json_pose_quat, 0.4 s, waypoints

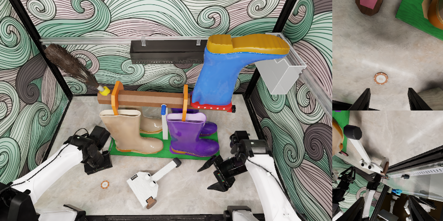R 130 -192 183, -5 67 -74, -78 -49 -39, 66. L 214 233 93, 11 2 -99, 33 -94 2, 55. Camera -127 -56 888, 64 1 -77, 0 -100 -1
{"right": {"position": [0.130, -0.192, 0.183], "rotation": [0.313, -0.845, 0.395, 0.178], "gripper": 0.066}, "left": {"position": [0.214, 0.233, 0.093], "rotation": [0.001, -0.984, -0.168, -0.056], "gripper": 0.055}}

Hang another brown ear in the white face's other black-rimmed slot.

{"right": {"rotation": [0.314, -0.845, 0.395, 0.178], "gripper": 0.067}, "left": {"position": [0.284, 0.293, 0.084], "rotation": [-0.002, -0.992, -0.047, -0.117], "gripper": 0.064}}
